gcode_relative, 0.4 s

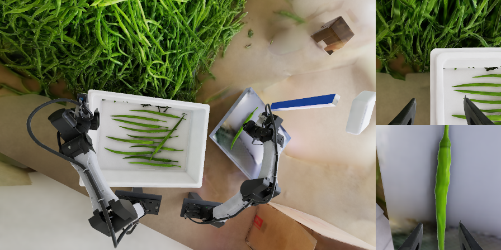R 484 -325 193, 14 -6 -99, -39 -92 0, 43. L 396 462 284, 56 5 -83, 11 -99 1, 59. Camera 406 290 1189, 2 -27 -96, 21 -94 27

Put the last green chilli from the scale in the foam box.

T1 G91 G1 X4.7 Y-2.3 Z-21.3 A-0.3 B0.0 C-0.1 S36.1
T2 G91 G1 X0.0 Y0.0 Z0.0 A0.0 B0.0 C0.0 S58.0
